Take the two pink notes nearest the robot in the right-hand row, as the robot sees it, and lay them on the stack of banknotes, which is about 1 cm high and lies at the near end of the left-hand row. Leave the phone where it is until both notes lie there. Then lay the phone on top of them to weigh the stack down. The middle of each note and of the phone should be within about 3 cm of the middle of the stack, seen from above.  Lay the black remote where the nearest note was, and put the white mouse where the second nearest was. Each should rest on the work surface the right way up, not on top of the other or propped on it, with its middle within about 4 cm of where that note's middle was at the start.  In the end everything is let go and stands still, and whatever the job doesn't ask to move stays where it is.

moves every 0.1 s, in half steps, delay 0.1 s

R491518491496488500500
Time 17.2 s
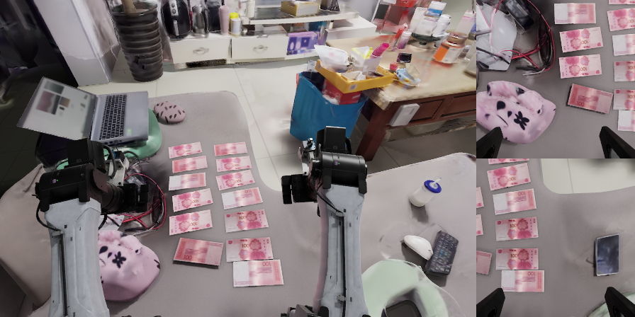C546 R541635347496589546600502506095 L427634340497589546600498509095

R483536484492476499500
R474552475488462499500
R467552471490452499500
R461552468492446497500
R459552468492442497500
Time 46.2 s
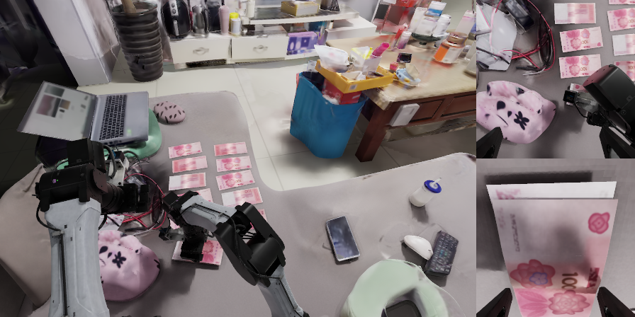C546 R465700339502600498514502599089 L427634340497589546600498509095

hold
hold
hold
R504476500502504502500
R508448501502508502500
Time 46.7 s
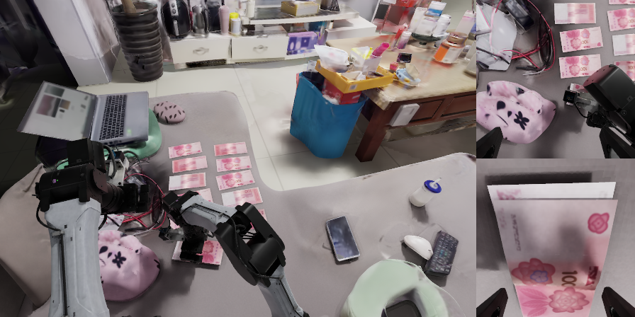C546 R465700339502600498514502599089 L427634340497589546600498509095

R534440501502518502500
R560444504502524504500
R566466501500524500500
R583494498496526498500
R587514497496526496500
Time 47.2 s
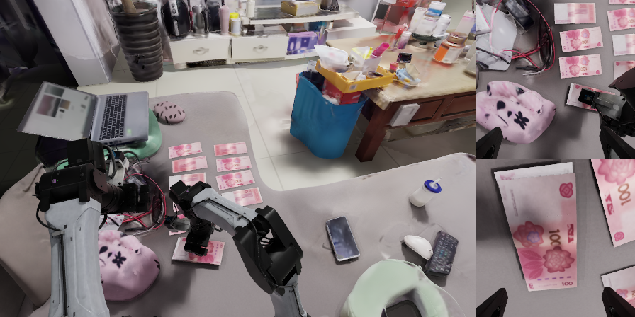C546 R472688340497600502525499597089 L427634340497589546600498509095

R595520495496528498500
R572514503500524500500
R567508509504524502500
R569510509504524502500
R584514506502526502500
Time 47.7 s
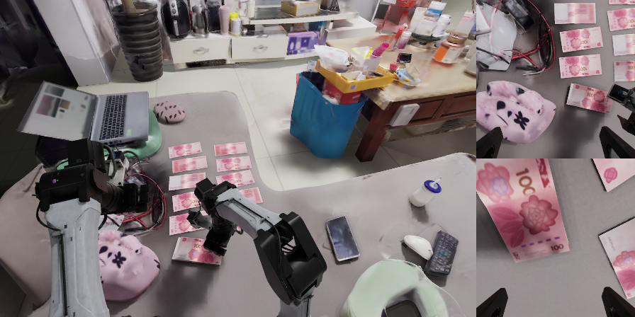C546 R488689339498600501540500591089 L427634340497589546600498509095

R570512507502522502500
R566512507502520502500
R570514505502520502500
R582516504502524502500
R568514505502518500500
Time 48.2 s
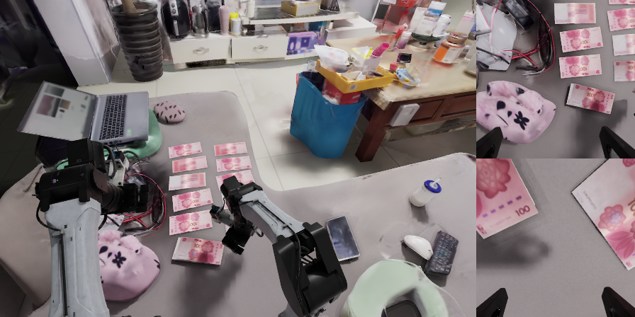C546 R504689341497600503557499582089 L427634340497589546600498509095

R566512505502516500500
R570514505502518500500
R586516502502522500500
R570514503502516500500
R566514503502514500500
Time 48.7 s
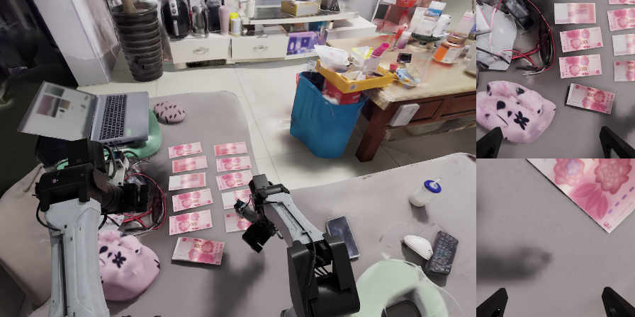C546 R520689342497600506571498571089 L427634340497589546600498509095

R570514503502516502500
R584516502502520502500
R568514501502516500500
R564514502502514500500
R566516503502516502500
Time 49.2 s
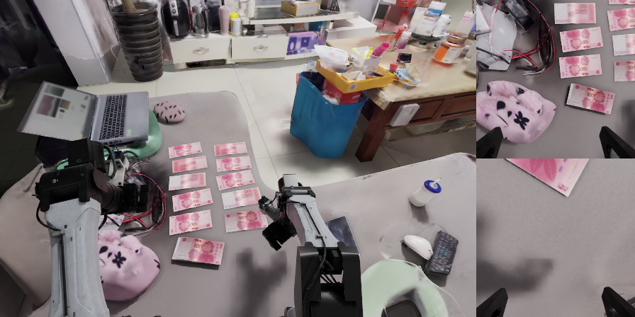C546 R534689342497600508580497560089 L427634340497589546600498509095

R582516502502520502500
R566516503502516500500
R564516502500514500500
R568518507502516502500
R584518508502520502500
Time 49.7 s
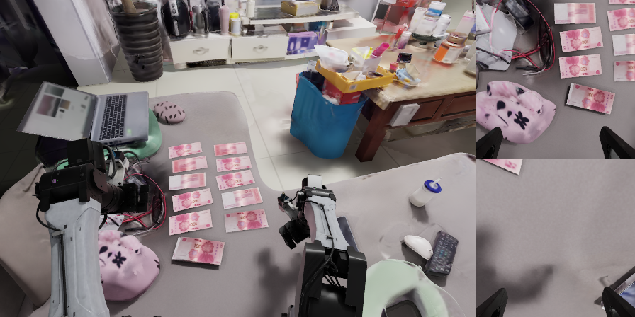C546 R548689342498599511588497547089 L427634340497589546600498509095

R569518511502516502500
R569514517502514500505
R573512517504516500505
R587514519504522500500
R571516513502518500500
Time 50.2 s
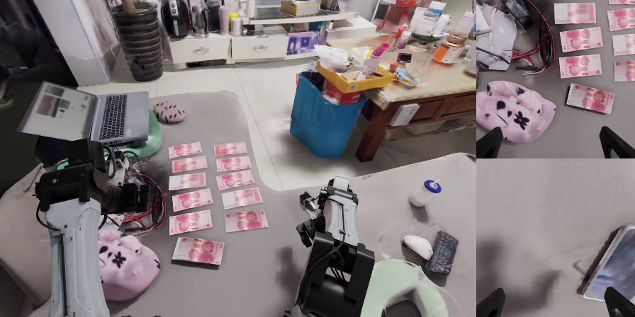C546 R563689343500599513595496532094 L427634340497589546600498509095

R567516515502516500500
R563516512502514502500
R565516514502514502500
R561516512502514500500
R547516511502510500500
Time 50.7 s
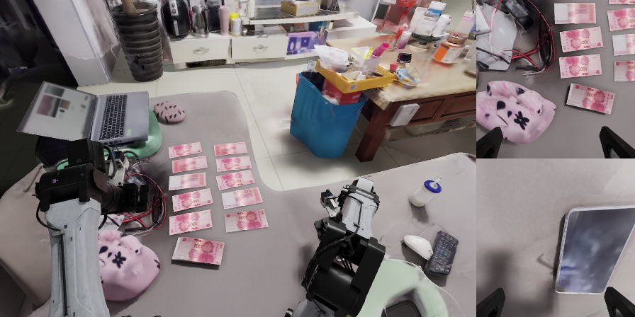C546 R576690344502599515598495519094 L427634340497589546600498509095

R531516509
R529518509500506502500
R527518509
R527518509500506502500
R525518507
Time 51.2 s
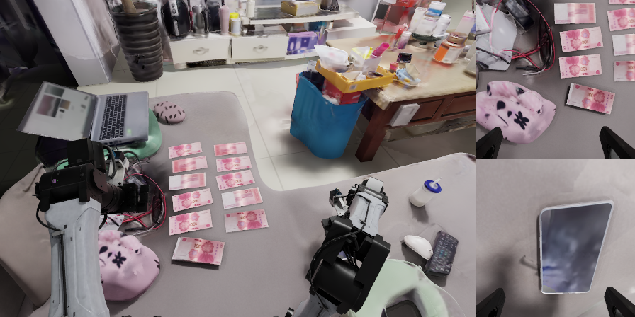C546 R581689345503599516599495515094 L427634340497589546600498509095

R525518507500506502500
R527520509500506502500
R523520506
R518520506
R511518507
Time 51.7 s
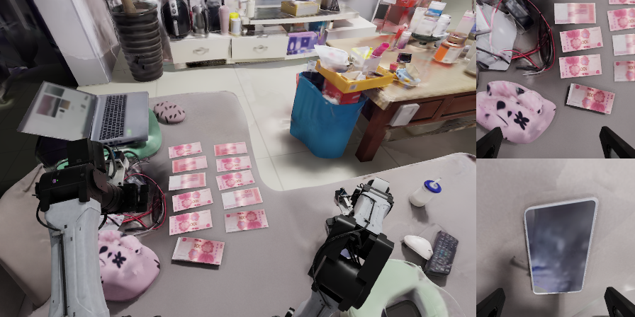C546 R584690345504599516599494512094 L427634340497589546600498509095

R511518507
R509518507
R508516505
R506510503
R504504502
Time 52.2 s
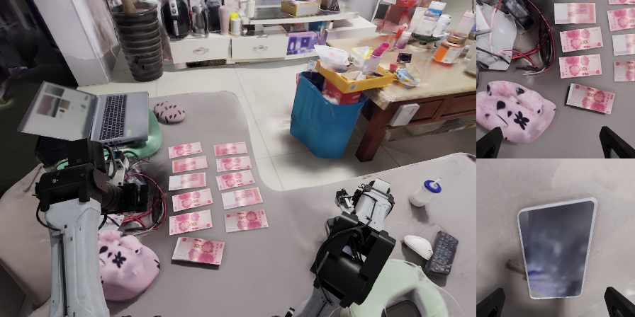C546 R585692345503599515599496511094 L427634340497589546600498509095

hold
hold
hold
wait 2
R500516502
R500528504
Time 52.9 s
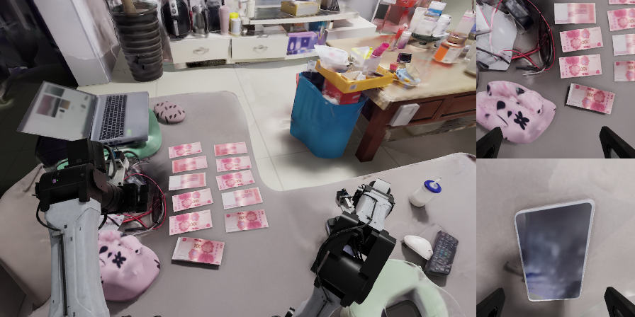C546 R585692346503599516599495511094 L427634340497589546600498509095

R499538506
R496536502
R492534499
R492530499
R492530499
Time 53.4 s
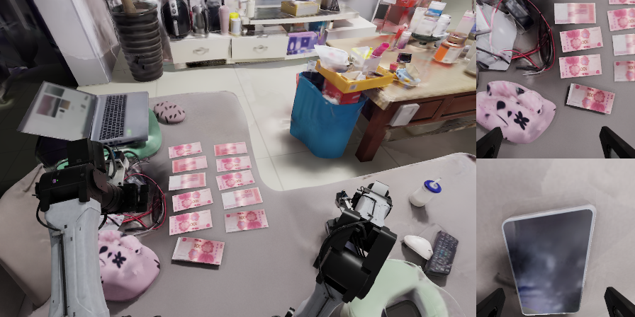C546 R586697347504599517599494511094 L427634340497589546600498509095

R492530497
R492530495
R490530495
R490524495
R490518495
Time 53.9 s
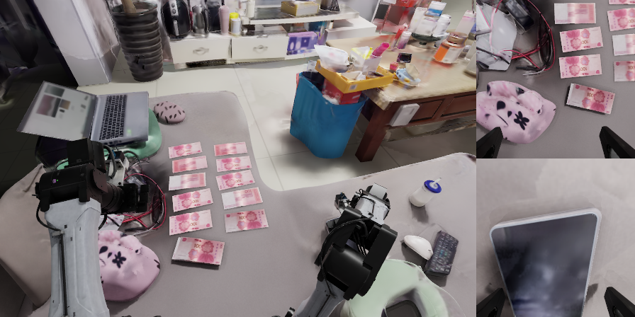C546 R587700348504598517599494511094 L427634340497589546600498509095

R491514493
R489512493
R489512493496500502494
R489512491496500502494
R489510493496500500488
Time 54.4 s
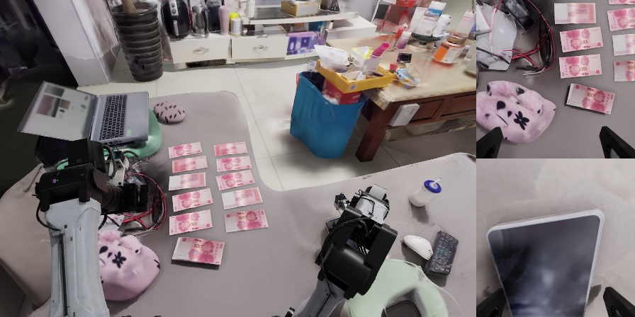C546 R586701348503599517599495511089 L427634340497589546600498509095

R494506495496502500488
R498502498498502498488
R502498498500502498488
R502498498500502498488
R502498498500502498494
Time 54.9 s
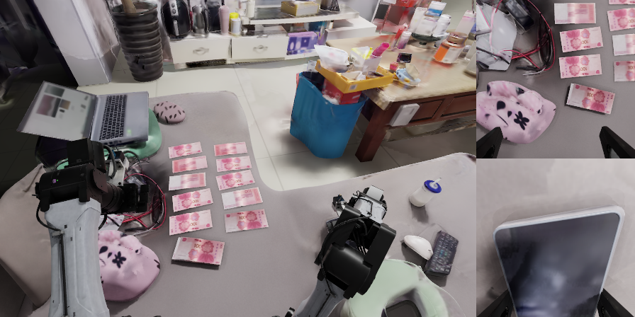C546 R585702347503599516599495512076 L427634340497589546600498509095

R502500498500502498494
R502500498500502498494
R502498498500502500504
hold
hold
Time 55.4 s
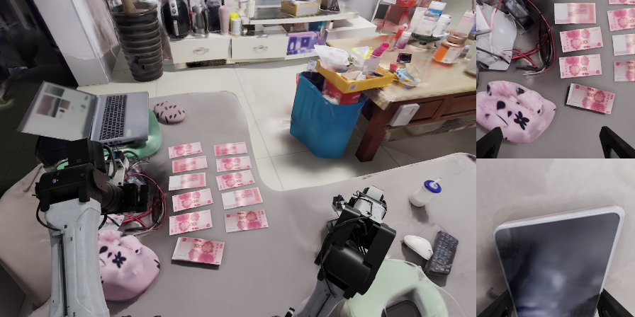C546 R585702347503599516599495511076 L427634340497589546600498509095

R498478496500498500500
R497458494500494500500
R481436492498486500500
R467412493498478500500
R444414500502470498500
R425428505504466496500
R415450502502466498500
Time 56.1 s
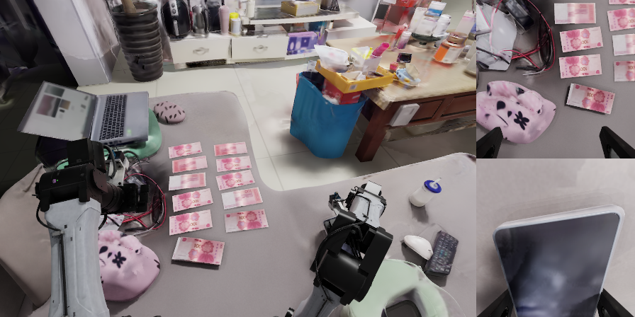C546 R579693346502599514598495520076 L427634340497589546600498509095

R408472491498466502500
R409482487496468502500
R409482489496468502500
R438478494500476500500
R440478496500478500500
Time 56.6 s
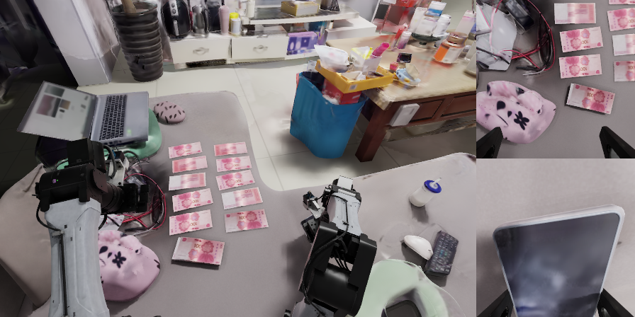C546 R560692345499599511592497540076 L427634340497589546600498509095

R434480495500478500500
R418482494500472500500
R436480496500478500500
R438480492500482500500
R434482493500482500500
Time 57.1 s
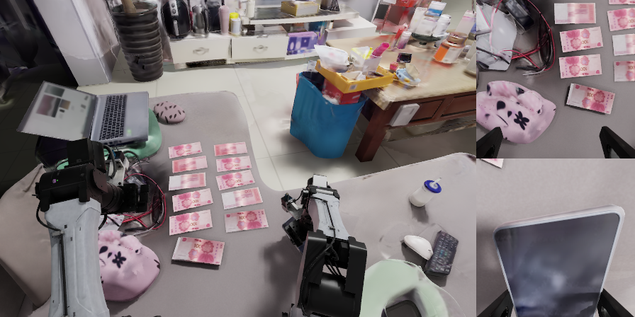C546 R548691344498600509585497552076 L427634340497589546600498509095

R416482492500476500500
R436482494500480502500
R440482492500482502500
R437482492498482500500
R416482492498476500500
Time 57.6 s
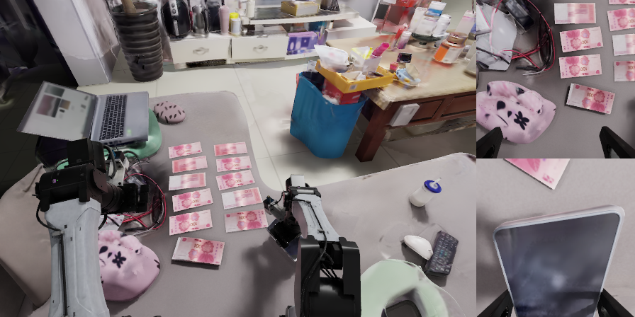C546 R534691343498600507577497564076 L427634340497589546600498509095

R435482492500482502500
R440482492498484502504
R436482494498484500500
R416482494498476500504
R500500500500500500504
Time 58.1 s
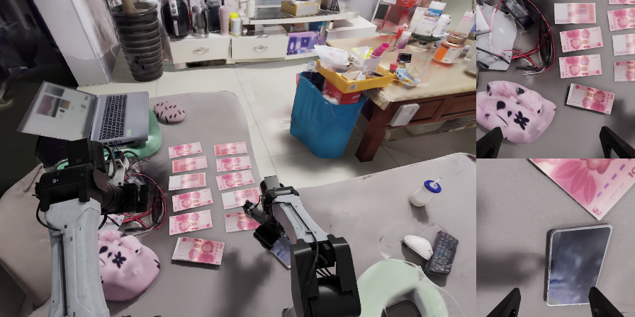C546 R519691341497600506566498575064 L427634340497589546600498509095

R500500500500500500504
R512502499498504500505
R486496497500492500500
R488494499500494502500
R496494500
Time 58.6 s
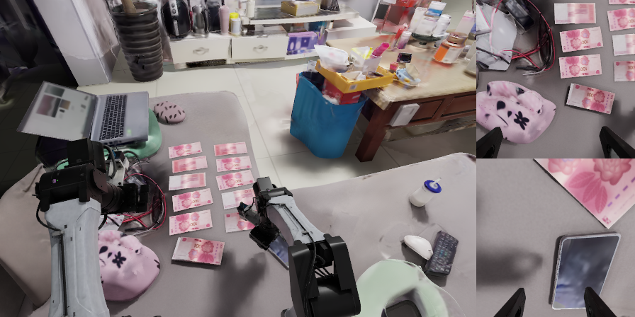C546 R519692341498600506567497574056 L427634340497589546600498509095

R496494498
R514498501494500501515
R532502505492504499515
R551514509486510499532
R561520512484512498524
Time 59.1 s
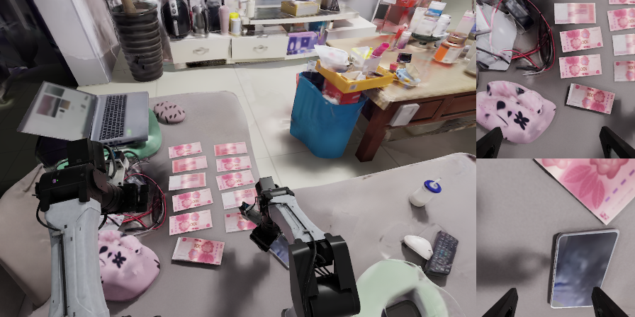C546 R523693342499600503570498571082 L427634340497589546600498509095

R549518511486508501512
R531522507492502501500
R516524506
R507528507500494502500
R506534503498494502500
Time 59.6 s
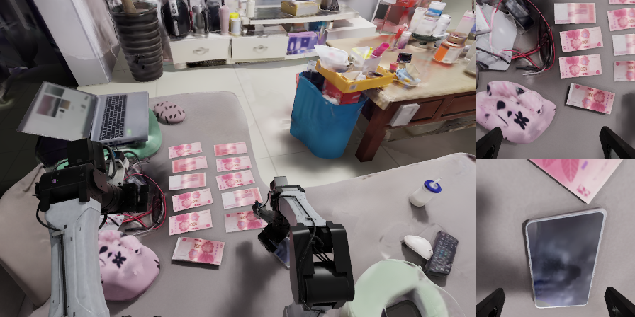C546 R530697343500600499574501567094 L427634340497589546600498509095

R506530501498494502500
R504526502
R504522502
R502524502
R502524500
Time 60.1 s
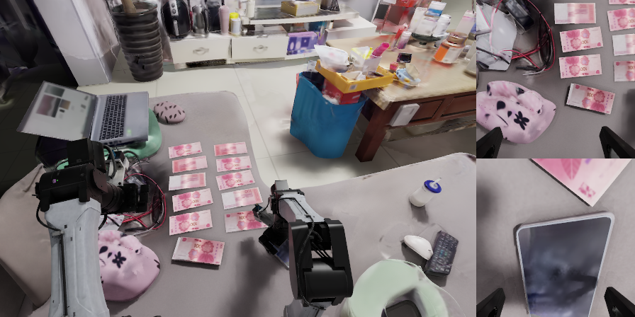C546 R531702343500600499573501568094 L427634340497589546600498509095

R502524500
R502516498
R502512498
R502508498
R500508496
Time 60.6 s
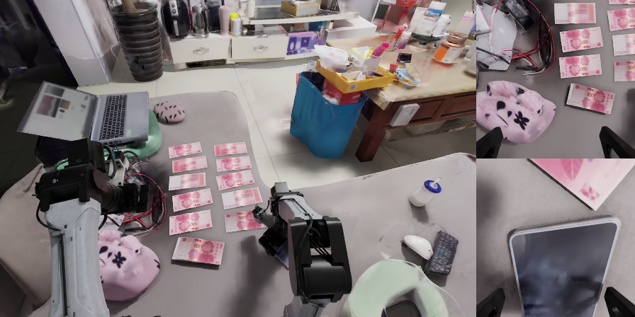C546 R531704344500600499573501568094 L427634340497589546600498509095

R500508496496498502493
R501508494494498501493
R501506494496498502486
R500502496496498502486
R498498498498498502486
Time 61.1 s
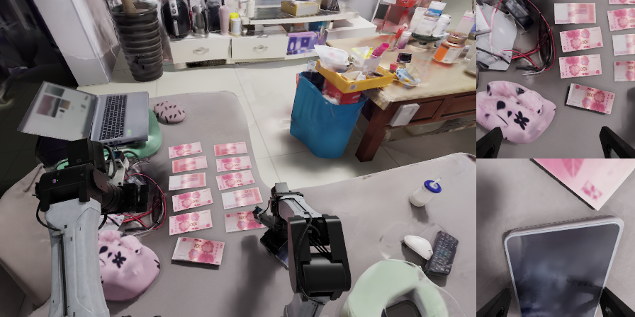C546 R531705344500600498573501569076 L427634340497589546600498509095

R496498496498500502486
R496498496498500502493
R496498496498500502493
R496498496498500502493
R496498496
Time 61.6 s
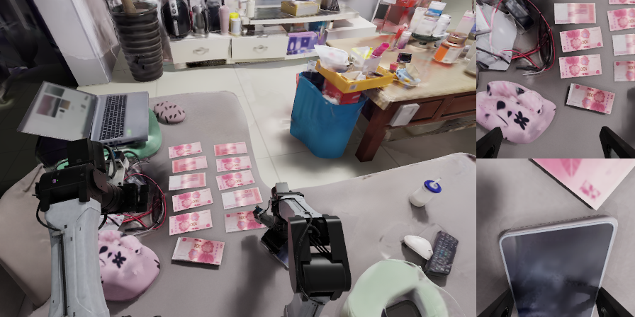C546 R531705344500600498573502569076 L427634340497589546600498509095

R496498496
R498498496
R498500498
R498500498
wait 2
R500474500500496500490
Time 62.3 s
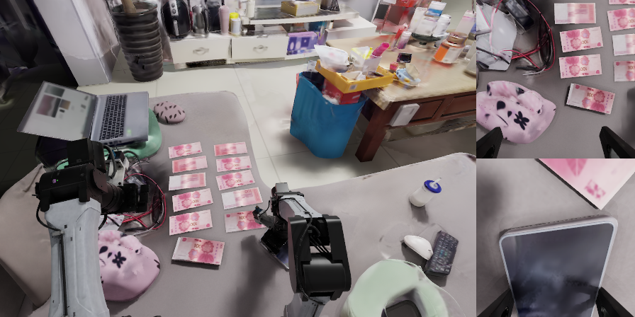C546 R531705343499600497573503569076 L427634340497589546600498509095

R502446500500492500490
R487416505502484498490
R473394511508478497490
R447410509510474497490
R428436499510472497490
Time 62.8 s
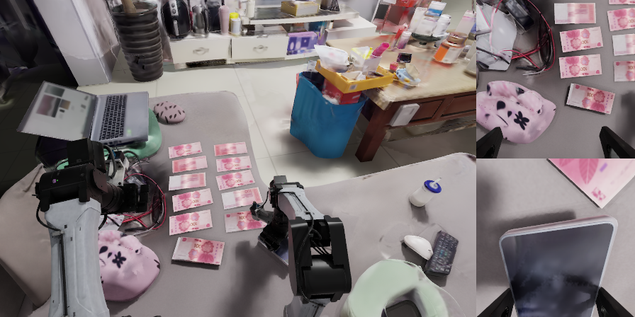C546 R526693343498600494566506575076 L427634340497589546600498509095

R420464494506474497490
R418476496506480497490
R417478508510484499490
R414482514512484499490
R440490516510492499490
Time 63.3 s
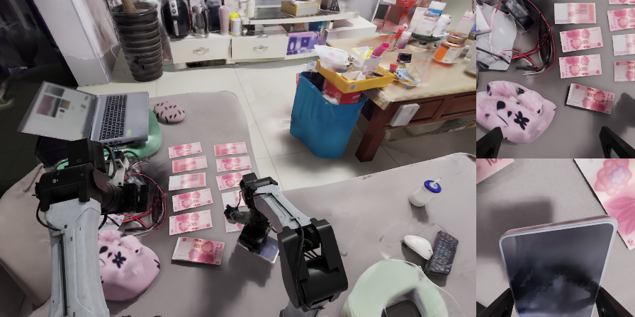C546 R509689339500600493549507587076 L427634340497589546600498509095

R438492516510492499490
R432490515510490501490
R418488518512486501490
R432490517512488501490
R432490515512490501490
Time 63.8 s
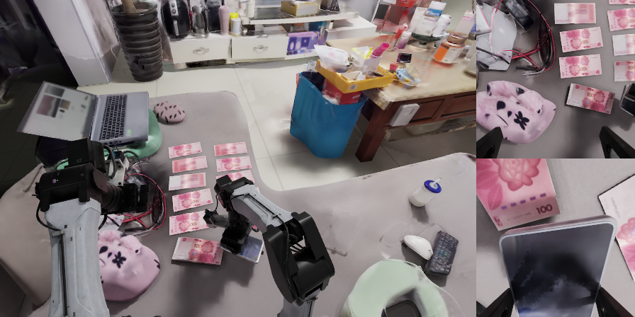C546 R494689338501600492538507592076 L427634340497589546600498509095

R426490515512488501490
R414490518512486501490
R430490517512488501490
R432490515512488501490
R428490513510488501490
